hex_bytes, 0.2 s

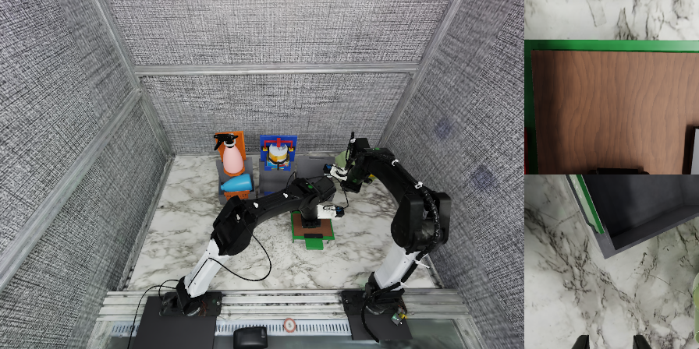R 333 707 550, -2 96 28, 44 -24 86, 26. L 184 763 416, 26 96 7, -3 8 -100, 24. Camera 856, -1 75 66, 100 2 0

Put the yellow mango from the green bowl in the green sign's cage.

8028037FD800800800B7D7F37537FF8288167BEFFF
